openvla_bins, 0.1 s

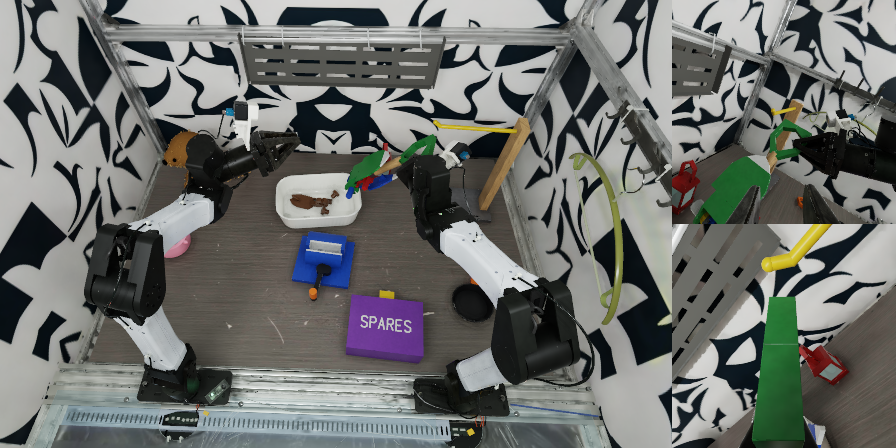R 186 -146 881, 4 -63 78, 65 60 46, 16. L -92 -179 810, 92 -38 7, 28 54 -79, 28. Camera 925, 0 -57 -82

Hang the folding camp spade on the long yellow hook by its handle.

130 123 131 124 141 115 0 122 122 127 145 124 137 79
